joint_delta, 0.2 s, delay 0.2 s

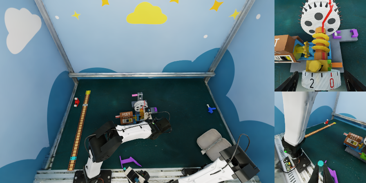R joints 115 91 53 8 61 23, 0 112 210, 66 70 -26, 74 -67 6, 9. L joints -62 111 76 -41 -46 -59, 290 13 94, 70 18 -69, 12 -98 -13, 83. Camera -112 78 906, 63 -3 -78, -2 -100 2

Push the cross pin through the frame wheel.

R500500500500500500491 L500500497503506502460
